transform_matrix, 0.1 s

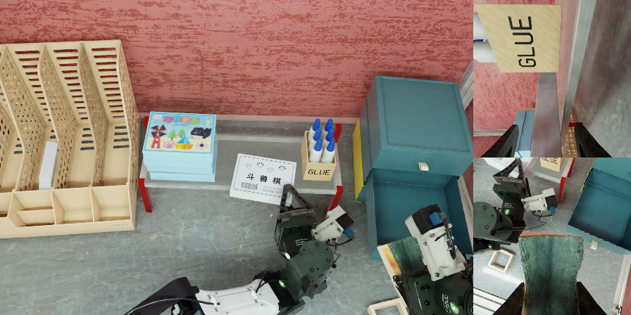R 224 -288 281, 53 18 -83, 33 -94 1, 47. L 440 -123 137, 98 19 0, 0 1 -100, 60. Camera -22 -14 925, 58 -1 -82, 2 -100 2
right matrix: 0.781 0.333 0.528 0.224 0.279 -0.943 0.182 -0.288 0.558 0.005 -0.830 0.281; gripper: 0.047
left matrix: 0.194 -0.002 0.981 0.440 -0.981 0.010 0.194 -0.123 -0.010 -1.000 0.000 0.137; gripper: 0.060

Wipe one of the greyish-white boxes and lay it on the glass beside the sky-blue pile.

right matrix: 0.785 0.318 0.532 0.222 0.262 -0.948 0.180 -0.288 0.562 -0.001 -0.827 0.283; gripper: 0.042
left matrix: 0.195 -0.001 0.981 0.446 -0.981 0.003 0.195 -0.120 -0.003 -1.000 -0.001 0.136; gripper: 0.062
